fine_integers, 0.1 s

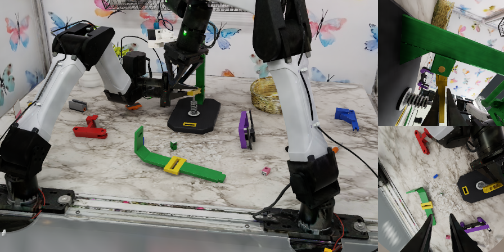R 285 17 189, 0 30 -95, 87 -46 -14, 30. L 459 -2 78, 0 -100 -4, 31 -4 95, 10. Camera -722 -154 617, 87 12 -48, 14 -99 0
28489,1716,18878,-24771,-14565,-2254,3036,45943,-156,7794,15940,2553,-2475,978

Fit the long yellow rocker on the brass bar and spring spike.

28499,1727,18884,-24770,-14566,-2259,3040,46988,-407,7484,15908,2997,-2180,0
